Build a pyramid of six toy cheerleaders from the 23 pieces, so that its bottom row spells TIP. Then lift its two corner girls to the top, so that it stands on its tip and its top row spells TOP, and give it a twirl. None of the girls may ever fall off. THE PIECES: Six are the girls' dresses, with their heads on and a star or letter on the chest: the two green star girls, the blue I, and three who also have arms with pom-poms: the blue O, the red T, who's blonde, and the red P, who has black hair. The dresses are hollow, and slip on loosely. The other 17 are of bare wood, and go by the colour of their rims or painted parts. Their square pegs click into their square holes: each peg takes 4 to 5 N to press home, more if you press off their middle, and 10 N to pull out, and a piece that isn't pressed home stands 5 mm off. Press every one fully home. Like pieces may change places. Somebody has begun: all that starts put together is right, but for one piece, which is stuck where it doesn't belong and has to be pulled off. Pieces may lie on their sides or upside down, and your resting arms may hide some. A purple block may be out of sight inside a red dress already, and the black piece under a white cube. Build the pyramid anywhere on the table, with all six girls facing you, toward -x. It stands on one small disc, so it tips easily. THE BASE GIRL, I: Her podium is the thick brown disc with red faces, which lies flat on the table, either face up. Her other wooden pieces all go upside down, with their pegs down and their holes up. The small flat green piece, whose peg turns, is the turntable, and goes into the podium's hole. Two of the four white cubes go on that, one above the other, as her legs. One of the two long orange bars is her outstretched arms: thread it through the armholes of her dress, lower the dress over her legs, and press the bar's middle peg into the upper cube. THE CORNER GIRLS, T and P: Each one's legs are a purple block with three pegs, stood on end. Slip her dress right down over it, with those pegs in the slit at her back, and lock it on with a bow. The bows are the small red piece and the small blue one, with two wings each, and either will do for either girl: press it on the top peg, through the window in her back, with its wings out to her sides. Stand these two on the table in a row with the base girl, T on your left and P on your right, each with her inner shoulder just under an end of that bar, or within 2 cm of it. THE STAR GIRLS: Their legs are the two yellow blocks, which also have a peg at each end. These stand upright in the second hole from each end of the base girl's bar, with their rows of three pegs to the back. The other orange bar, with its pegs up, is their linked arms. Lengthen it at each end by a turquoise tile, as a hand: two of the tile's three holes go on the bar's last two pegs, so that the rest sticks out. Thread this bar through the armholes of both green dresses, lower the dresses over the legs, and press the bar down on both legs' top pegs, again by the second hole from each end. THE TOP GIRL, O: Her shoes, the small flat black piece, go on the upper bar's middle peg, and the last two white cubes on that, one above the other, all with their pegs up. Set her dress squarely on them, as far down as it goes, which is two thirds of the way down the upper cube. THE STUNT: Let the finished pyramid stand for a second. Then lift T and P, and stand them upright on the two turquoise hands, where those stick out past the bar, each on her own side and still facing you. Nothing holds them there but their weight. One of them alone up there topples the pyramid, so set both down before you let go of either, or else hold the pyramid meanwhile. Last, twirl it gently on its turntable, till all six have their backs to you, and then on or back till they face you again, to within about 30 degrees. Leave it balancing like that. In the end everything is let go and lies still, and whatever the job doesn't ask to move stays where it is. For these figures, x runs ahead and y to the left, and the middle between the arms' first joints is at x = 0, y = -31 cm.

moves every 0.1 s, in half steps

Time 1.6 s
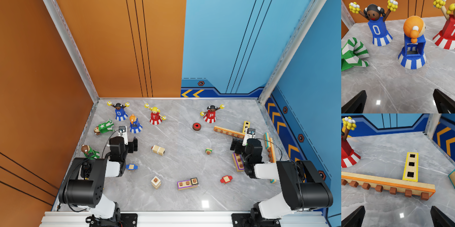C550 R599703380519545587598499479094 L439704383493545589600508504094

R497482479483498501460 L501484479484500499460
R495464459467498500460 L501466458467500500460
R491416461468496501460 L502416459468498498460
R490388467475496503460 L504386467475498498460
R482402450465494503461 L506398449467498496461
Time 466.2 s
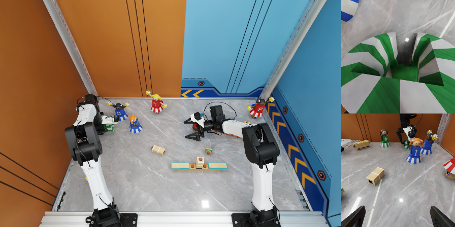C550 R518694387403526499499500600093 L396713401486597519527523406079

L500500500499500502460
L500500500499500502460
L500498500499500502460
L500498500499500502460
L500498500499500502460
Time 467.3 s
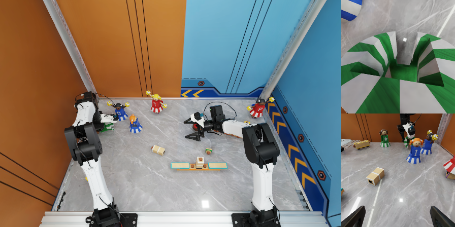C550 R518694387403526499499500600093 L397708400487598517528520406044

L531434484
L555424462501504503490
L573400449503506502490
L586378439507508504490
L590372434510508504490
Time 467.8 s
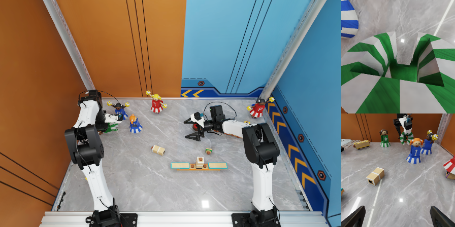C550 R518694387403526499499500600093 L408699393488598515524518404044

L581392436510508504490
L573412437508506503490
L562430447507506504490
L567446455510508504490
L575454460512510503490
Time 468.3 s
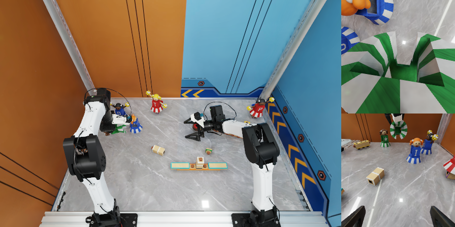C550 R518694387403526499499500600093 L424688383490598517517519403044

L570458469514508504490
L565476487517508504490
L562496499519508503490
L562514504519510503490
L557522510518510502490
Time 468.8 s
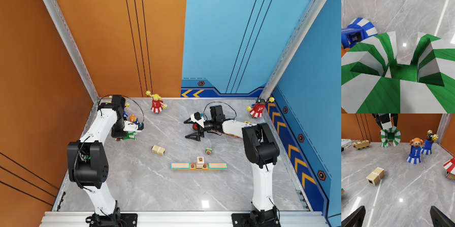C550 R518694387403526499499500600093 L438693377491598518508519402044

L555524518519510500490
L545518522519508500490
L538522519516506501490
L531520518513506501490
L526522514511504502490
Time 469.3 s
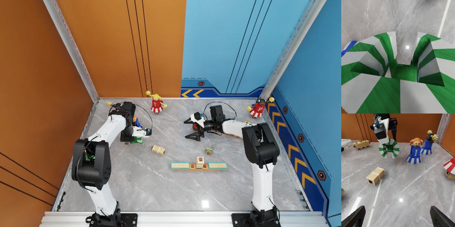C550 R518694387403526499499500600093 L446701378493597522502522402044

L517512514511502502490
L510512511508500503490
L505512508506500502490
L503514507
L505514503
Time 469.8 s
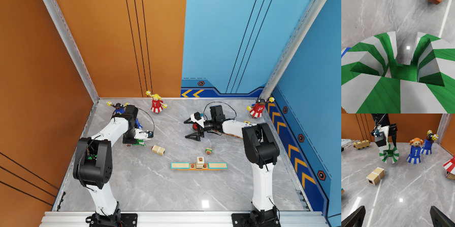C550 R518694387403526499499500600093 L448707378493597522501522403044

L503510502503502502490
L504506500502502504490
L503506499
L502506497501502503490
hold
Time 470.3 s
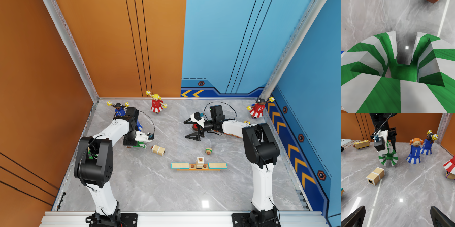C550 R518694387403526499499500600093 L448710376493598521501521402044

L502496504
L502494504
L502494504
L502492504
L502492504
L502492504
L502492504
L502492504
L502492504
L501492503
L499494502
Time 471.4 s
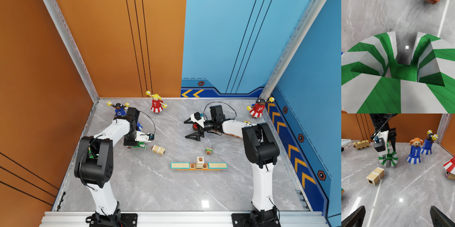C550 R518694387403526499499500600093 L449710377492597521500521402044

L499494502
L499494502
L499494502
L499494502
L499494502
L499494502
L499494502
L499494502
L500494500
L500494500
L500494500
L500494500
L500494500
L500500504504500500490
L500504507507498500490
L500504507507498500490
L501500506
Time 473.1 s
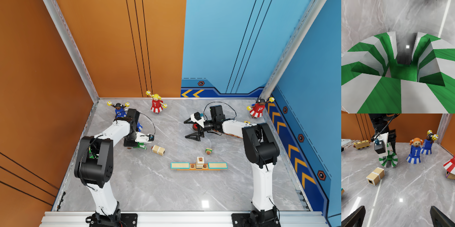C550 R518694387403526499499500600093 L448712377492597522500522402044

L501498506503500499490
L501500503
L502502501
hold
hold
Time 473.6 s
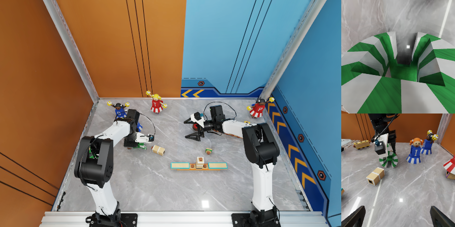C550 R518694387403526499499500600093 L448712377492597522500523403044

hold
hold
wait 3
L501500498500500500518
L501500498500500500518
L499500494498498499517
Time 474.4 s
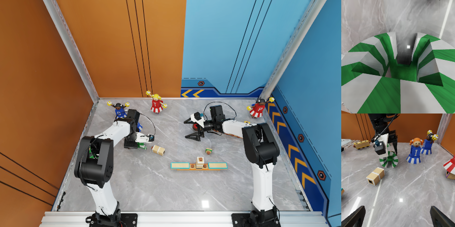C550 R518694387403526499499500600093 L448712377492597523500523403060

L499502490496498500500
L498484480493498500500
L499464471490498501500
L502446468492498502500
L504434472494498501500
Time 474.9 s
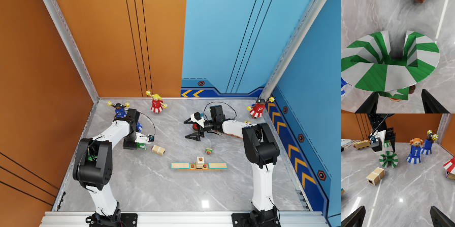C550 R518694387403526499499500600093 L449708374491598520500520402061

L504424479497494498500
L503422481495490497500
L502434485495476490500
L505448489494464484500
L505464489491454477500
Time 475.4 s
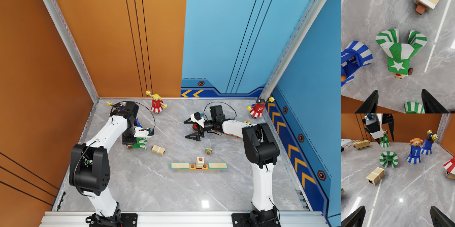C550 R518694387403526499499500600093 L450696373493598521511522403061

L505472492490448475500
L502482494488444474500
L498492496487442475500
L499502497486444474500
L499510497483444475500
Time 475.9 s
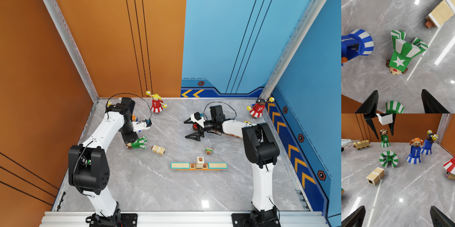C550 R518694387403526499499500600093 L450691372500598518543516411061

L498512499481444474500
L500512500482444477500
L502512501482444477500
L503514499482444477500
L500514500480444475500
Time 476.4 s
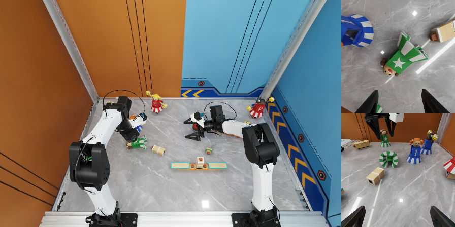C550 R518694387403526499499500600093 L450692373508599512570503429061

L498514499480444475500
L500514500479444477500
L500514500479444477500
L502512501478444479500
L502512501478444479500
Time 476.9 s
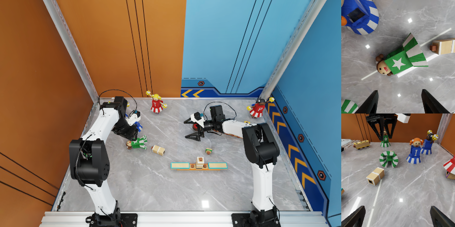C550 R518694387403526499499500600093 L450694372516598508589489456061

L500512500476444478500
L500512500476444478500
L499512502475444479500
L499510502475444479500
L501510503472444480500
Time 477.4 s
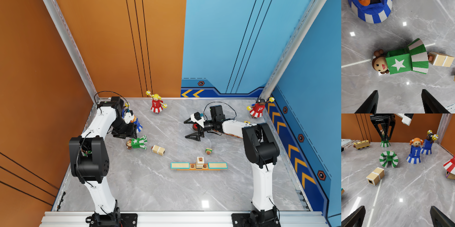C550 R518694387403526499499500600093 L449695373524597504597477488061

L499510502472444480500
L499510502472446480500
L499510497472446480500
L498508499471446479500
L497508501470446481500
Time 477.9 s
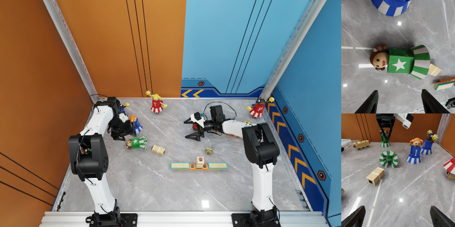C550 R518694387403526499499500600093 L449695373531595502593469519061

L499508502470446481500
L498508499468446480500
L498508499468446480500
L497508501467446481500
L497508501465446480500
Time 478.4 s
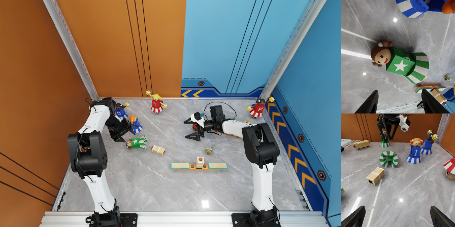C550 R518694387403526499499500600093 L448695374540591501577466554061

L499506502465448480500
L497506501465448480500
L497506501464448479500
L497508501462448481500
L496508502462448481500
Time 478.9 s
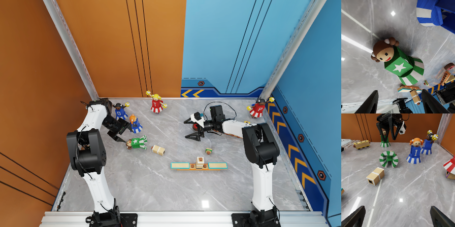C550 R518694387403526499499500600093 L448696375548588500554470579061

L496510500461448480500
L494510501461448480500
L494514501462448478500
L495518504462450478500
L495522504462452478500
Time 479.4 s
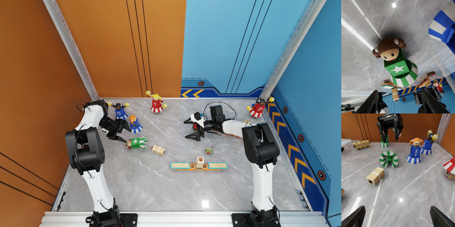C550 R518694387403526499499500600093 L446696377556583501526481595061

L495526504464456479500
L497524505469462482500
L496524502474470486500
L495526497475476487500
L494530494475478487500
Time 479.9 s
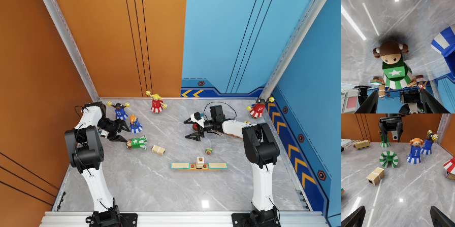C550 R518694387403526499499500600093 L445698378560580503507491599061

L494532491477482488500
L498528489480488490500
L499522490482492491500
L501518491484494492500
L502518489485494493500
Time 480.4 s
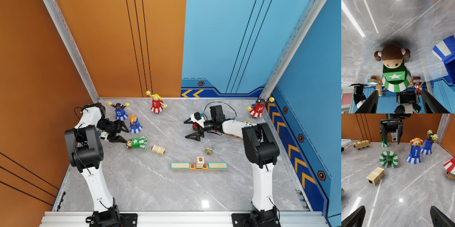C550 R518694387403526499499500600093 L445700378561579503502495600061

L501516491487494491500
L501514491488496492500
L501514491488496492500
L499514490488496492500
L499514490488496492500
L499516490488496492500
L499514490488496492500
L499514490488496492500
L499514490488496492500
L499514490488496492500
L499516490488496492500
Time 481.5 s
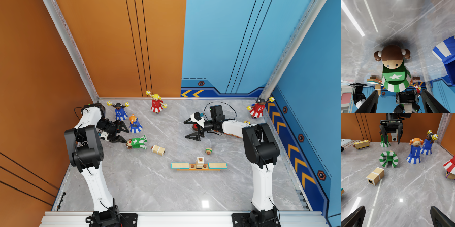C550 R518694387403526499499500600093 L445701378562578503501496600061

L502514489487496494500
L504510490490498496500
L504504490492498497500
L504502490493500496500
L504502490493500496500
L504502490493500496500
L504502490492500497500
L504504490492500497500
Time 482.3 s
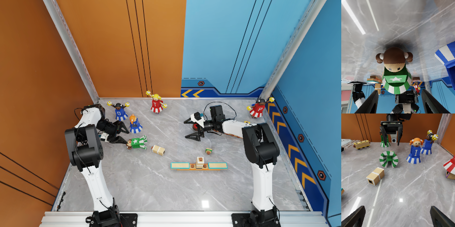C550 R518694387403526499499500600093 L444702378563577501500498600061

L503504492494500498500
L502502497
L502502497
L502502497
L511518498498496496511
L519532500499492494511
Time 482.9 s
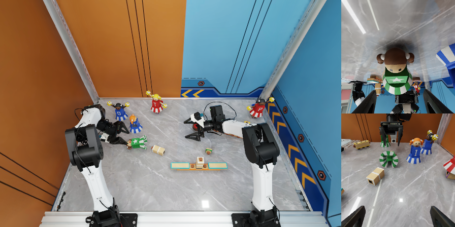C550 R518694387403526499499500600093 L445703377564577501499500600069

L521532501499492494506
L522524507
L520516510504498500500
L519512507
L518510505
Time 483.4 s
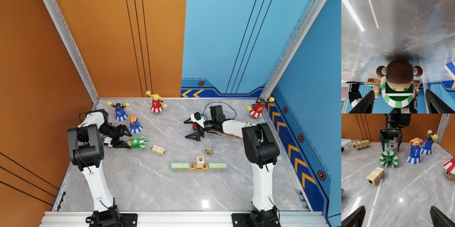C550 R518694387403526499499500600093 L448709377565576501497501600071

L517508504
L518510502500500500500
L516506501
L516504501
L516508494498502499500
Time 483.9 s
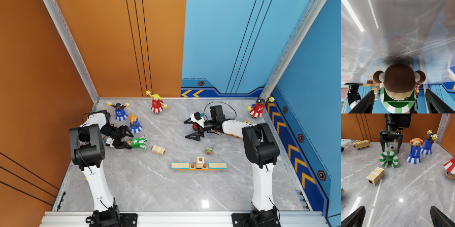C550 R518694387403526499499500600093 L449711376565576501497502600071

L516506494
L514502497
L510500499
L507500500
L507498500
L507498500
L507498500
L507498500
L507498500
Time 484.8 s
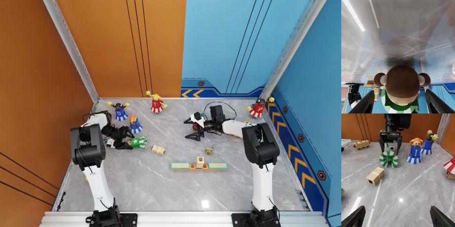C550 R518694387403526499499500600093 L450711376565576500497502600071

L507498500
L504498500
hold
hold
hold
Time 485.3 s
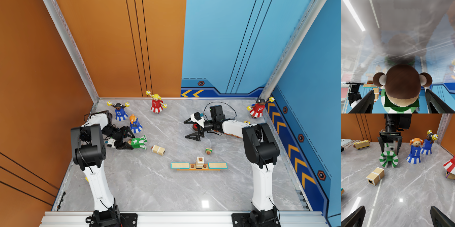C550 R518694387403526499499500600093 L451711376565576500497502600071

L498498499500500500460
L500498500500500500460
L500498500500500500460
L498498499500500500461
L498498499500500500461
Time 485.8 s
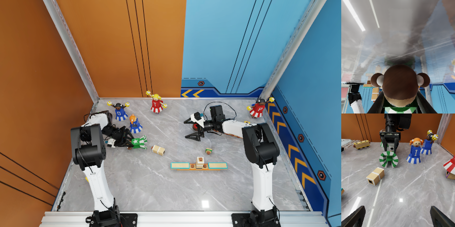C550 R518694387403526499499500600093 L451711376565576500497502600040

L498498499500500500461
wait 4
L500480496
L501462491496502500490
L499448497503504502490
L495436508513506506490
L488438516530514509490
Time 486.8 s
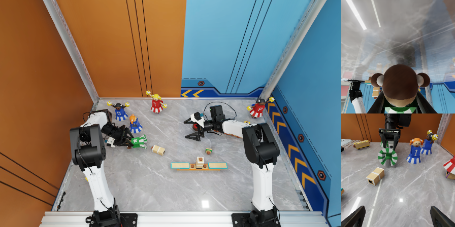C550 R518694387403526499499500600093 L452708375566576499498504600040

L481444519542520515490
L475454517549526520490
L471462515553528524490
L469468511552530526490
L465470513554530527490
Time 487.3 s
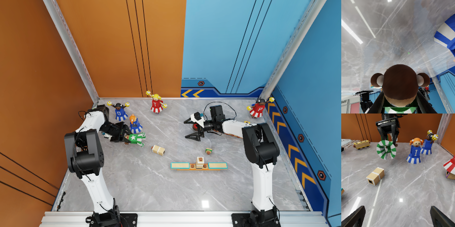C550 R518694387403526499499500600093 L450700376560579509512480597040

L461470516554530530490
L459470516556530531490
L459470516557528534490
L459470519556528535490
L458470521555528537490
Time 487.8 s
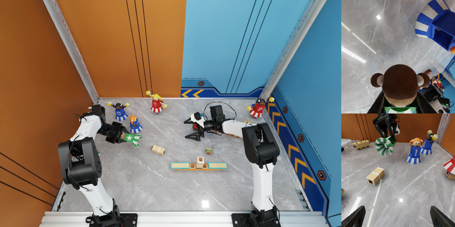C550 R518694387403526499499500600093 L445695376551583523533456583040

L457470523555528537490
L456472524555526540490
L455472521555526540490
L456470524556526543490
L454468528556526543490
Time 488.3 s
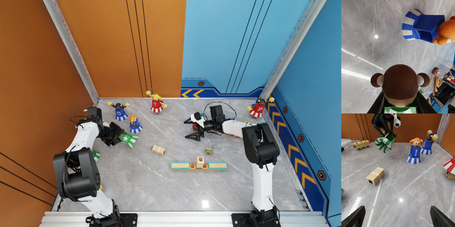C550 R518694387403526499499500600093 L441693375542583537553444564040

L454470528556524545490
L454470528555524547490
L455470526554522549490
L453468529555522552490
L451468528555520552490
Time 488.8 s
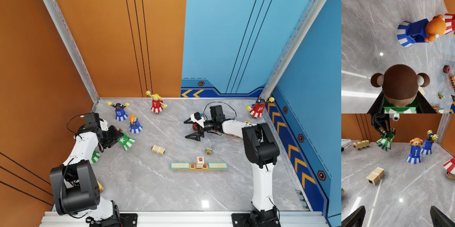C550 R518694387403526499499500600093 L436693374532580551573445541040

L451468528555520554490
L450468527555518554490
L451466528554518556490
L450464527555518559490
L450462527554516560490
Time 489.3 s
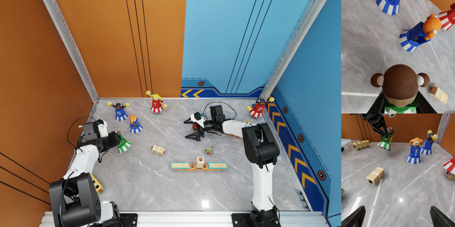C550 R518694387403526499499500600093 L432694372521574564588458520040

L451460525556514562490
L452458524556512562490
L451458521555512563490
L451454521553510565490
L453456518551508561490
